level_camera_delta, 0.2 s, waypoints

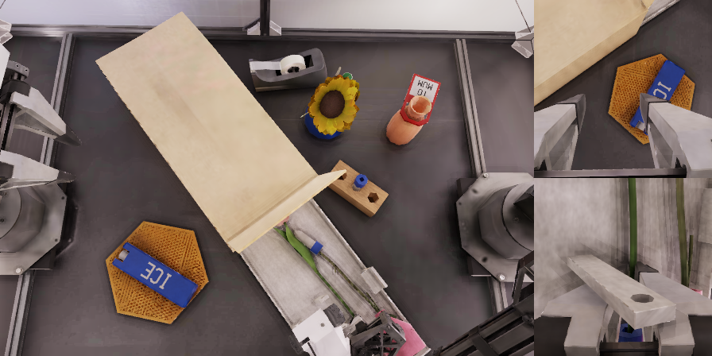R 165 752 -32, 14 85 51, 69 -46 56, 4. L -220 432 159, 58 82 -4, 2 -6 -100, 37. Camera 773, 1 95 30, 100 -1 0

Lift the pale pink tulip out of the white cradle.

R505475488499499501496 L536500529470483496501
